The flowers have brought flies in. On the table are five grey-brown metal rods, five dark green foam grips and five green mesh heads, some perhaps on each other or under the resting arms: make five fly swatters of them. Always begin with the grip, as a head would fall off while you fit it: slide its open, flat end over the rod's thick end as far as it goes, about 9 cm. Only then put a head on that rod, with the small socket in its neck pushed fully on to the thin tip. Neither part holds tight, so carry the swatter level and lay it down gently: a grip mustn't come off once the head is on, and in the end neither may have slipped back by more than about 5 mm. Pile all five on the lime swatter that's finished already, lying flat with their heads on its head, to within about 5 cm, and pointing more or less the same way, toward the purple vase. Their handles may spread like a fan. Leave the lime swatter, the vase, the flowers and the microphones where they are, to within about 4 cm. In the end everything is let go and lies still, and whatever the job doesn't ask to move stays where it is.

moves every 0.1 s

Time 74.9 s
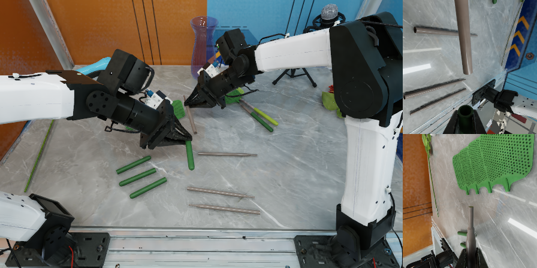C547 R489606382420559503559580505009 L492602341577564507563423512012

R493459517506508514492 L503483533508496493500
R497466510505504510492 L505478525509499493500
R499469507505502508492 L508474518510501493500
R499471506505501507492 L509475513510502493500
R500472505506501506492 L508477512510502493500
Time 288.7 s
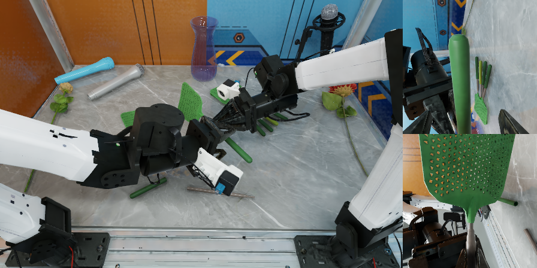C547 R506596350407523471521597510009 L514597337580533550472594482065

L500498501
hold
hold
hold
L500501500500500500495
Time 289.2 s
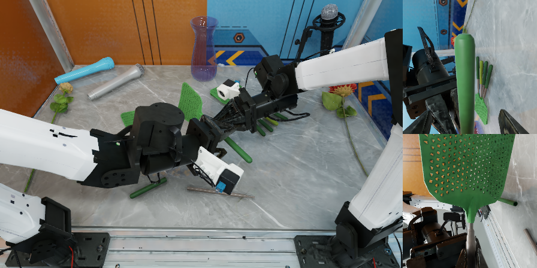C547 R506596350407523471521597510009 L515596337580532550473595482065

L500501500500500501495
L500501500500500501495
L500501500500500501495
L500501500500500501495
L499501500500500501495
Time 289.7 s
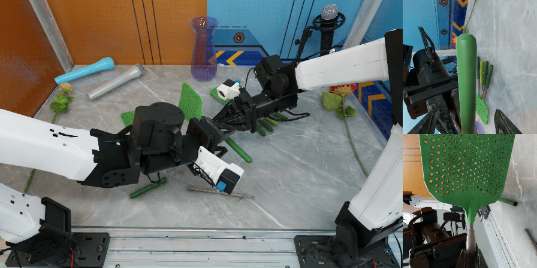C547 R506596350407523471521597510009 L515596337580532550473595482056

L499502500500500501495
L499501500500500501495
L499501500500500500495
L500500500501500500495
L500500500501500500495
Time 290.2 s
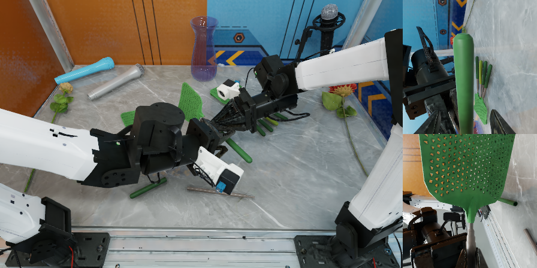C547 R506596350407523471521597510009 L515596337580533550473594482048

L500500500501500500495
L500500500501500500495
L500500500501500500495
L500500500501500500495
L500500500500500500495
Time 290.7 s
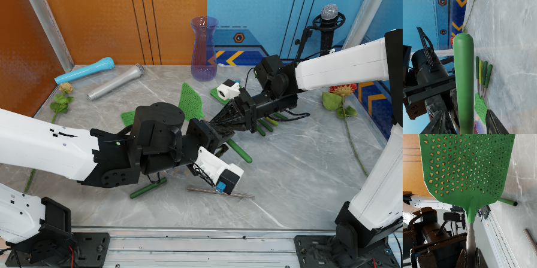C547 R506596350407523471521597510009 L515596337580533550473594482039

L500500500500500500495
L500500500500500500495
L500500500500500500495
L500500500500500500495
L500500500500500500495
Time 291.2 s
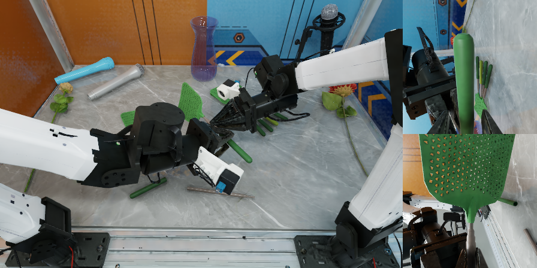C547 R506596350407523471521597510009 L515596337580533550473594482031

L500500500500500500495
L500500500500500500495
L500500500500500500495
L500500500500500500495
L500500500500500500495
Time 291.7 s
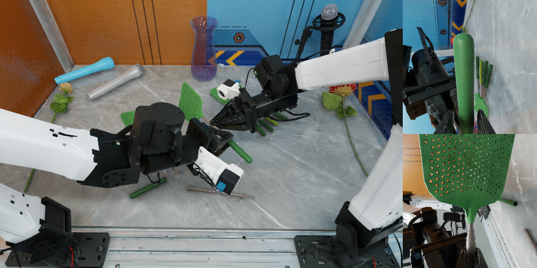C547 R506596350407523471521597510009 L515596337580533550473594482023

L500500500500500500495
L500500500500500500495
L500500500500500500495
L500500500500500500495
L500500500500500500495
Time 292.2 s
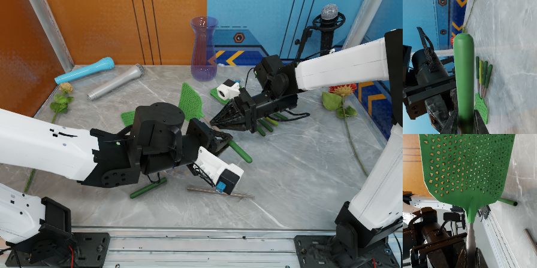C547 R506596350407523471521597510009 L515596337580533550473594482015

L500500500500500500495
L500500500500500500495
L500500500500500500495
L500500500500500500495
L500500500500500500509
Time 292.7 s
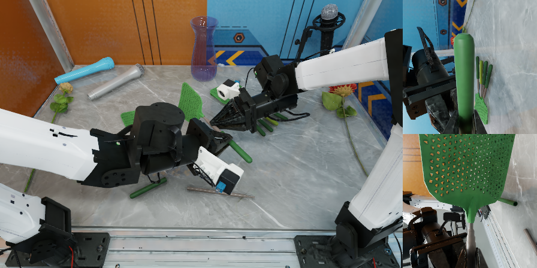C547 R506596350407523471521597510009 L515596337580533550473594482013

hold
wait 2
L498501502
L497501504
L495501506
L494501508
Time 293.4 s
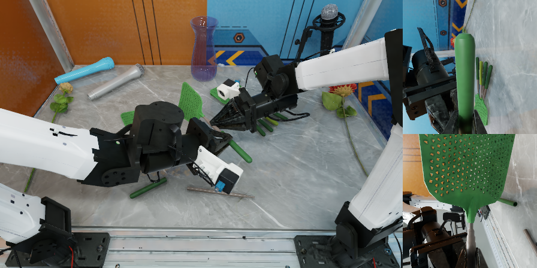C547 R506596350407523471521597511009 L515596337581533549473594482013

L493501509
L492501510
L492501510
L491501511
L491501510501496500500
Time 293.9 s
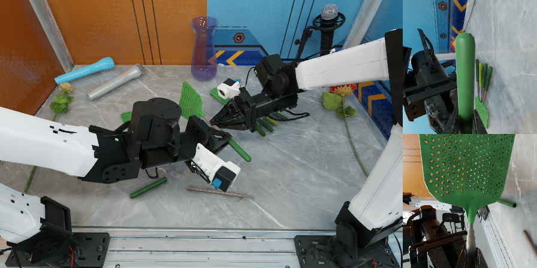C547 R506596350407523472521597511009 L514596338582533546472594482013

L491501510501496500500
L491501510501495500500
L491501510501495500500
L491501510501495500500
L491501510501495500500
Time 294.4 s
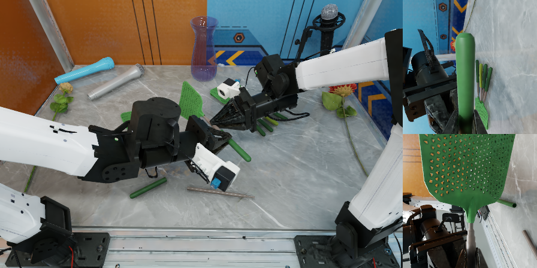C547 R506596350407523472521597511009 L514596338583533546472594482013

L492501510501495500500
L492501509501495501500
L492501509501494501500
L493500509501494501500
L493500509501494501500
L493501509501495501500
L493501509501495501500
L493500509501495501500
L493501508501495501500
L493501508501495501500
L493501508501495501500
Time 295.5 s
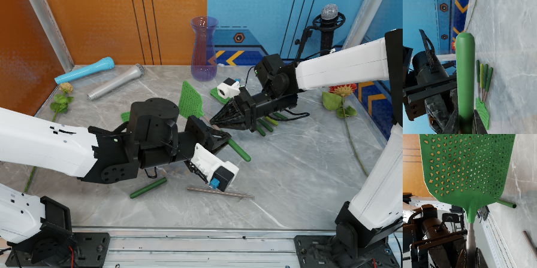C547 R506596351407523472521597512009 L514597338583532545473595483013

L493500508501495501500
L494501508501495501500
L493501508501495501500
L493500508501495501500
L493501509501495502540
L494501509501495502540
L500501498500500501523
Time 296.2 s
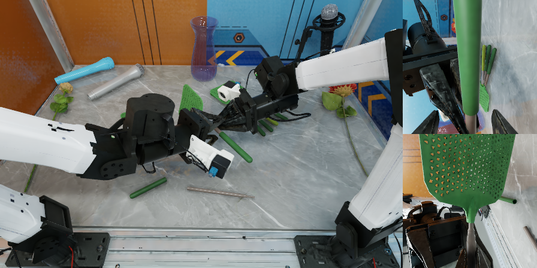C547 R506597349407524471522597508009 L509596345576531556475595482051

R499498503503499501492 L510502483498507501500
R499498503503499501492 L512502481497509500500
R499498503503500501492 L509501486498507500500
R498497505 L507500491498506499500
R498497505 L500497490499504499500
